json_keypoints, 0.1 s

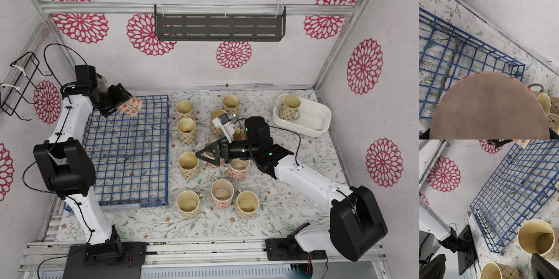R 270 -1 233, 14 95 -29, 63 -31 -71, 91. L 524 318 183, 57 -27 -77, 31 -80 51, 81. Camera -104 0 913, 52 -2 -85, -3 -100 1
{"right": {"points": [254.0, -114.3, 268.6, 235.4, 16.7, 272.9, 305.4, -18.2, 193.5]}, "left": {"points": [455.2, 350.3, 275.6, 539.7, 277.2, 208.6, 508.0, 358.3, 156.8]}}

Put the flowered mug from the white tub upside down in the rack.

{"right": {"points": [244.0, -111.2, 253.4, 213.4, 16.5, 237.2, 288.9, -23.4, 165.1]}, "left": {"points": [469.6, 366.2, 279.5, 546.6, 320.6, 194.0, 529.0, 374.1, 171.1]}}
